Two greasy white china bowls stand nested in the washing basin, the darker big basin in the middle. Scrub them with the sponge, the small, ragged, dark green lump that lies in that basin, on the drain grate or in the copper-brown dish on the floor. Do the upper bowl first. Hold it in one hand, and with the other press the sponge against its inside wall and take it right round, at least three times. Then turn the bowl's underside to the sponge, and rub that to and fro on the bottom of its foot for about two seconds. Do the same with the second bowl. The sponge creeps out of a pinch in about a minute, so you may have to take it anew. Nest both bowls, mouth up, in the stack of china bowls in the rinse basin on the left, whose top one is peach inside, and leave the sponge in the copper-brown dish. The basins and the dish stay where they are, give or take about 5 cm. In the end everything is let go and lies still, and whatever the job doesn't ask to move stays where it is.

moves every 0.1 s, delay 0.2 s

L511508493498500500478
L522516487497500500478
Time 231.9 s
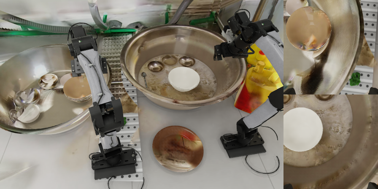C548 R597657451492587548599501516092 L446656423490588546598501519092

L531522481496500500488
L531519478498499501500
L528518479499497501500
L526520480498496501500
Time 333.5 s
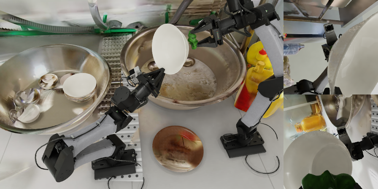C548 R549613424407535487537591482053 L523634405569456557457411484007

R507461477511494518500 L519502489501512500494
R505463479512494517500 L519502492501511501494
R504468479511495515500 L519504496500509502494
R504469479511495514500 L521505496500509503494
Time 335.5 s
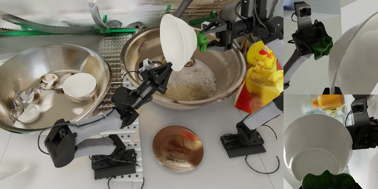C548 R552601406405512471517597483053 L529619393569436534437424484007

R498497504502501502500 L502509504498499503494
R498500503 L500506503
R498501502 L499504502
R499503502 L498502502
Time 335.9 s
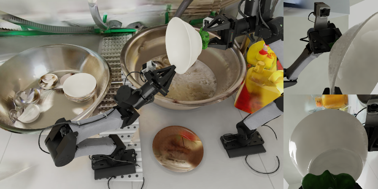C548 R552598406405509472513599489053 L532622394573441534441420487007

R499503502 L497500501
R499503502 L497499500
R500502501 L497498499
R500502501 L498497499
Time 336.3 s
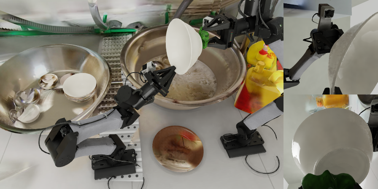C548 R552598406404509472512599489053 L532624395574442535443419488007

L497496498
L498497498
L498497498
L499498499
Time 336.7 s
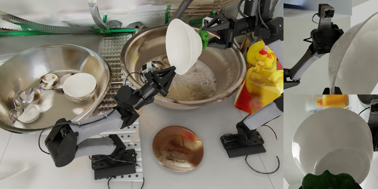C548 R551599406404509472513599488053 L532624395574442535442419488007

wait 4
R496512499
R493524497
R486522494
R481510491504500502500
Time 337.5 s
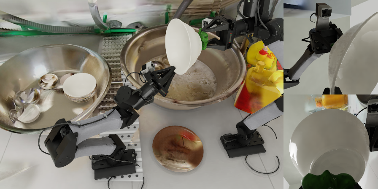C548 R551602406405510472514598486053 L532623395574442535442419488007

R481501492506501504500
R483504494506501504500
R484491498503502503500 L503504502
R484473501502501502500 L506507504498500503494
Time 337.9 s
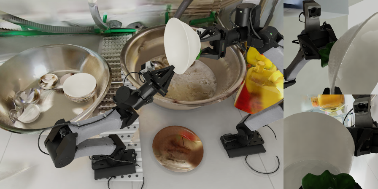C548 R546608403405511471516598486053 L530622394572439534440421486007

R486469503 L507509505497500503494
R490468503 L508510506497500504494
R495475501 L507509505497500504495
R496476500 L506508504497500504495
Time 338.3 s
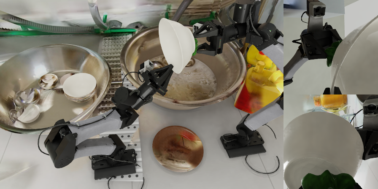C548 R543602403405510471514598489053 L529620393570437533438423484006

R495479500 L505507503498500503495
R498504500 L504506503498500503495
R502526500 L503505502
R502530500 L503504501
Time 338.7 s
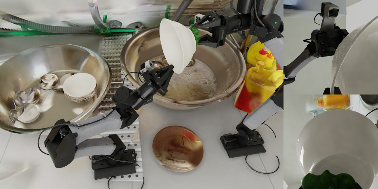C548 R543594403404509472512599490053 L530621394571439534440422485006

R500529500 L502502501
R496523501
R495526500 L499498499
R494526500 L499498499
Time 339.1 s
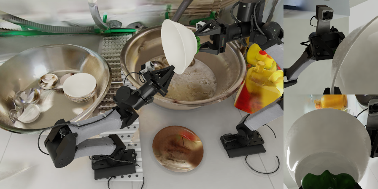C548 R545602403404510474513598488053 L531623394573441536442420487006

R490504500 L499497499
R486484501499497499500 L499497499
R486476501499497499500 L499497498
R489471499
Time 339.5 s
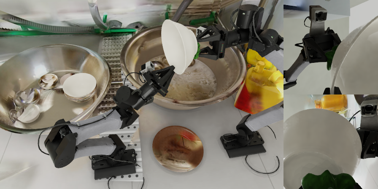C548 R545606403404509474513599489053 L531623395572441536441420487006

R493474499 L503503499
R495474498 L505504499500502503495
R495476498 L505504499500502502495
R498501498 L504504499
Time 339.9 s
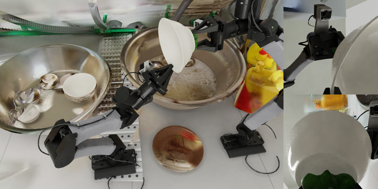C548 R543598404404510473514598488053 L529621395570439536439422485006

R501524499 L503503500
R502529499 L502502500
R499530499
R495526500 L498498500
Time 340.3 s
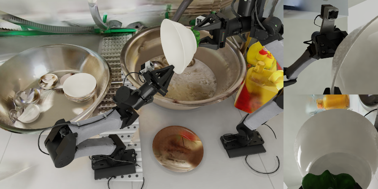C548 R544598403404509474513599489053 L531622394572440535441420486006

R493529500499497499500 L497496500
R493529500498497498500 L497496499
R488508501498496498500 L497496499
R485488502497496497500 L496496500
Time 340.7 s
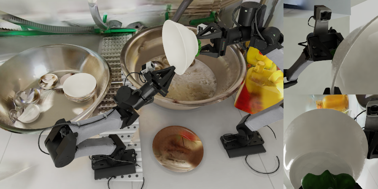C548 R546604402403508475511599491053 L531623394573442535442419487006

R485479500498496497500 L496496500
R490476500499497499500 L497497499
R495480501
R513485505 L496504498
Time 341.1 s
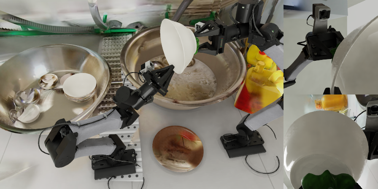C548 R544602403404510474513598488053 L530622394571439535440421485006

R526488510 L490504496
R528494510 L489504496
R523509496504496498500 L478504507497496502495
R519521482506494495500 L468499516496492501495
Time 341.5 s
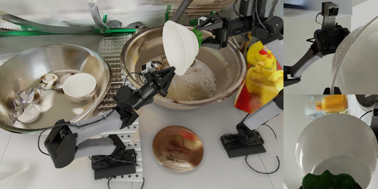C548 R547598407403510476514598486053 L532626395576445535445417489006

R516525479507495494500 L464494518496491499495
R516532477508497492500 L466494519495492500495
R515537478510498490500 L470494518495493502495
R512538482510499489500 L472490515497494501495
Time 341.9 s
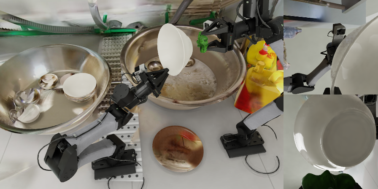C548 R552603405405516475519598490053 L526634403578459547457410493006

R508540483511499488500 L471483512499494500495
R506544483511499487500 L470475511503494500495
R506544484511499487500 L470469510506494501495
R505543486512499487500 L469469511507494502495
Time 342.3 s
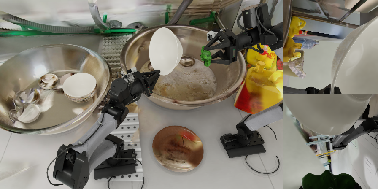C548 R556614399407528475530595497053 L519646413578479560469405507006

R504542487514499487500 L469473512506494504495
R503542488514499487500 L471476512506494506495
R502541490513499486500 L470477512507494508495
R501539492513499487500 L469478512509494509495
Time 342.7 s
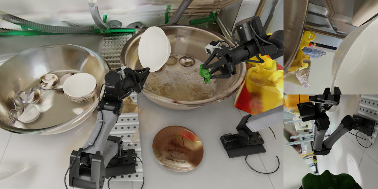C548 R557628392413543476543590506053 L508649422573492568475404516006

R500539493513499487500 L466479513510494511495
R500529497511500490500 L476475508512496510495
R499527498511499491500 L476476507512496511495
R498527497512499491500 L473477507512496513495
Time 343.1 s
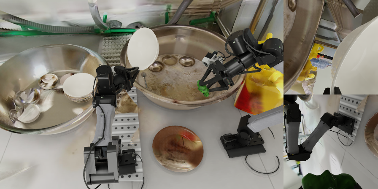C548 R557642387422558477556581516053 L497655428568506574481405525006

R498534493512497489500 L465480511511494515495
R497525496510498492500 L472479510511495513495
R496523499510499493500 L473482509510496514495
R494525499510498492500 L471484508509496514495
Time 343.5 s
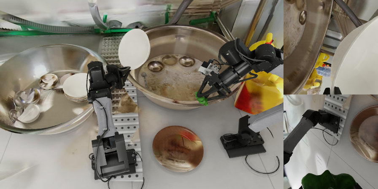C548 R557652383431569479564572525053 L487657432562515577487405529006

R492531496510496490500 L464485512508494516495
R491525498508498492500 L471483510509495514495
R490525499508497492500 L471485510507496515495
R489525499509497492500 L467486510505496516495
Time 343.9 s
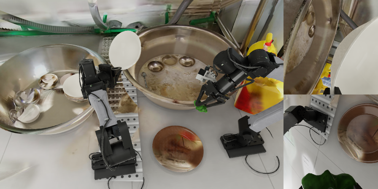C548 R558660381439577481570563533053 L476661435555525580492406534006

R488530496509495490500 L459488513504494517495
R489525498508496492500 L467487511505496515495
R489525499508496492500 L467490509503497515495
R490524498508495492500 L465491510502498516495
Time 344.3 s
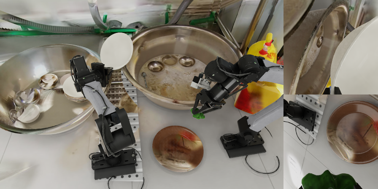C548 R556669378449584484575553540053 L466664438548535581498409541006

R489529496509493490500 L457491512500497517495
R491525497508494491500 L465490510502498516495
R491525498508494491500 L465493507501499515495
R491525498508493491500 L464494506499501515495
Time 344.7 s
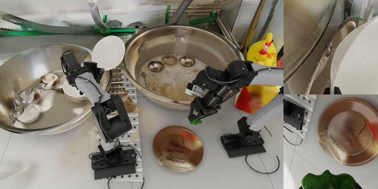C548 R554677377458590486578543546053 L455668440541546579504413549006

R490529497508492490500 L456495508497501516495
R492524498507493491500 L464493507499501514495
R493524499507492491500 L466497503498503513495
R493524499507492491500 L465499500497504512495
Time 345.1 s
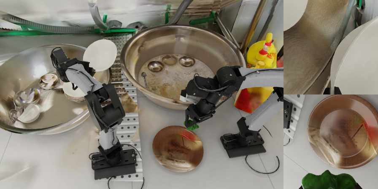C548 R552684375468594489579533552053 L443671441534558574511419558006

R492527497508491489500 L458500501495505513495
R493522498507492491500 L465498501497504511495
R493521498506492491500 L467500497496506511495
R492519499506491492500 L468502494495507510495
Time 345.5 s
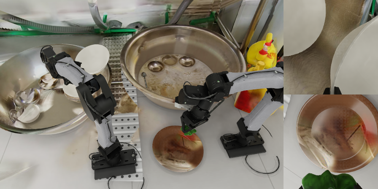C548 R550692374479597491578523558053 L431675441530568567519427565006

R491521498507491491500 L463504493494507510495
R491516499506491492500 L469504493495506508495
R491512500506492494500 L474504492496506507495
R492509501505493495500 L480502493497506505495
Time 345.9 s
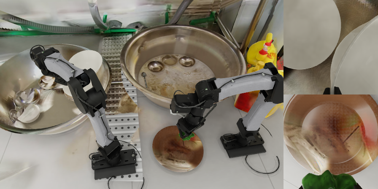C548 R549699373489599493576513563053 L420679440527577558529436571006

R493509500505493495500 L481500495498505505495
R495509500504494494500 L483499496498504504495
R496507500504494495500 L486499496499503503495
R497505501504495495500 L488497497500502502495
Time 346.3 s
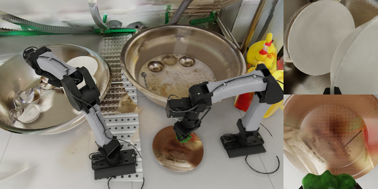C548 R547703372493600495574508567053 L413682437526582551536443574006

R498505501504495495500 L490497498500502502495
R498505501504495495500 L490496498
R500506501504495495500 L490497499500501501495
R500505501504495495500 L490497498
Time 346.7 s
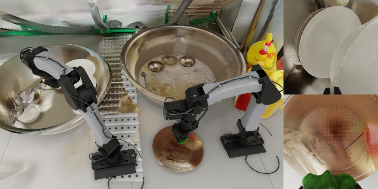C548 R545705372495600496573506569053 L409684436525584547540447575006

R501504501504496495500 L492496499501500501495
R501503501503496496500 L495495499
R501502501503497496500 L497494500
R502501501503497496500 L498493501
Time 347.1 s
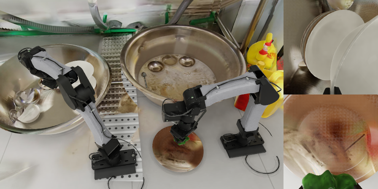C548 R545706372497600497572504570053 L407685435524586545542449575006

R501501502503497496500 L498493501
R502501502503497496500 L498493501
R503501502503497496500 L498493502
R506501501502498496500 L499494502
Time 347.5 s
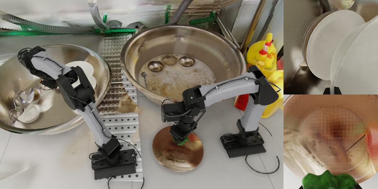C548 R544706372497600498571504570053 L407685435524586545542449575006

R505500501501499497500 L501496502
R503500501 L503498502
L502499502
L502499502
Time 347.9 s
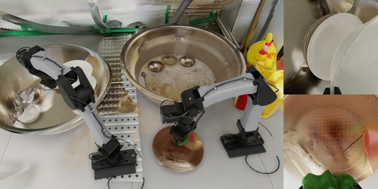C548 R545706372500600500569500572053 L406684435523586546542448575006

hold
hold
hold
hold
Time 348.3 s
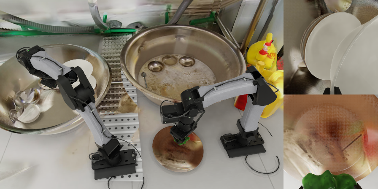C548 R545706372501600500569500572053 L406683436524585547541447574006

hold
R497514501 L501515500499501500495
R494528502 L501531501499502499495
R494531502 L502534501
R496539501 L500538502
R495541500 L497538504501502504495
R495540500500500503500 L496538505502502504495
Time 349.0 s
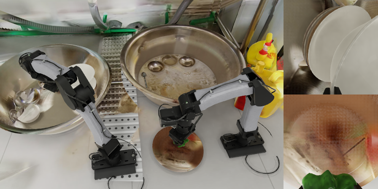C548 R545712372503600500569498572053 L408691434528585545539447576006

R494537500500500504500 L496533505502502505495
R493527500499500504500 L495523506503502506495
R494520501499501504500 L496518505502502505495
R495514501500501504521 L497512504502502504514
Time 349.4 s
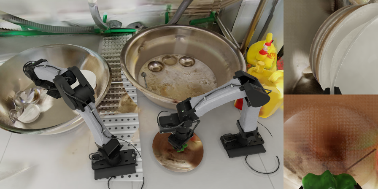C548 R545723372504600500569497572053 L408701434528585544539448576006

R498510501500501503521 L498508503501502504512
R500508501500501502512 L500508501500502503508
R500507501 L501510498498502503500
R501507502 L501510497497501503500
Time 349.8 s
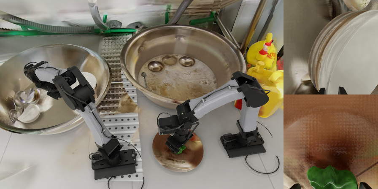C548 R544726372501600500569500573072 L407703436527584548540445574017

R502507502 L501510497497501503500
R502495502500501500510 L497497490497501503511
R500483501500500500510 L493483484497501503511
R499464501500500501505 L491459481497501502506
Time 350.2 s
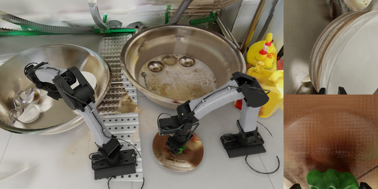C548 R544727372501600500569500573075 L407704436527584548540445573019

R499448501 L489439479497500502500
R500436501 L485429484499499505500
R504430502 L486432488500500506500
R508447502 L494462488497500501500
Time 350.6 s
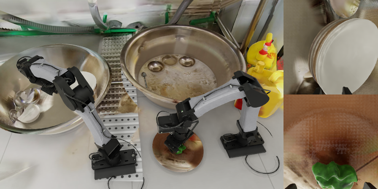C548 R542721372500600500569500573082 L402690435522583551545445570027

R512467502 L500492488494499496500
R514483502500501497500 L505515486491499492500
R511487502 L503519489491499493500
R507487501 L500515491493499495500
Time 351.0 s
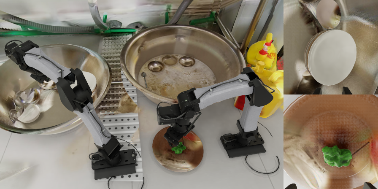C548 R541708372499600500569501573082 L399672435515582556550445567027

R505487501 L499513491493499496500
R503487501 L498511492494498497500
R501489500 L498506494496499499500
R499493500 L498500496
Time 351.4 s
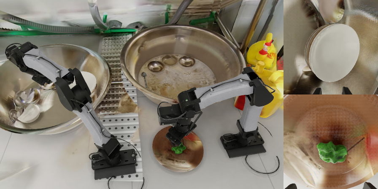C548 R544708372502600500569499573082 L400676434520583552547445569027

R499497500 L498499498
L498498499
L498499500
hold
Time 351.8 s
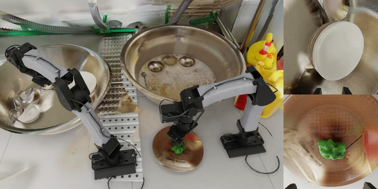C548 R544705372500600500569500573082 L399677432520584550546447571027

hold
hold
hold
hold
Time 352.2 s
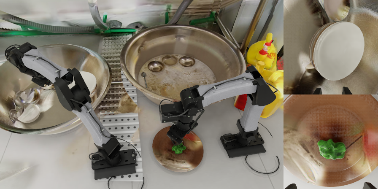C548 R544705372500600500569500572082 L399677432520584550546447571027

hold
hold
hold
hold
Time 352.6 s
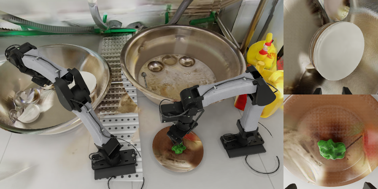C548 R544705372500600500569500572082 L399677432520584550546447571027

hold
hold
hold
hold
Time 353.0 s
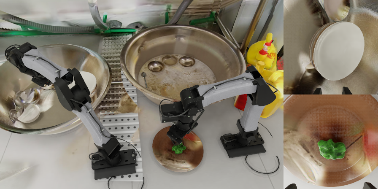C548 R544705372500600500569500572082 L399677432520584550546447571027

hold
hold
hold
hold
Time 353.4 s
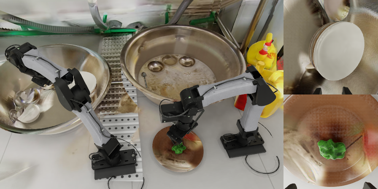C548 R544705372500600500569500572082 L399677432520584550546447571027

done
